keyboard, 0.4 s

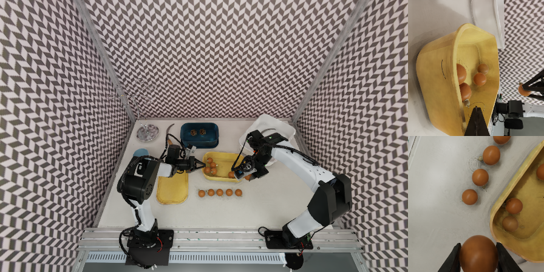R 207 734 348, -24 96 -12, -49 -1 87, 36. L -6 806 446, 94 31 15, 34 -92 -17, 0. Camera 882, 0 78 63, 100 0 0

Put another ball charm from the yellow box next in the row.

R> d13 f46 s22 x5
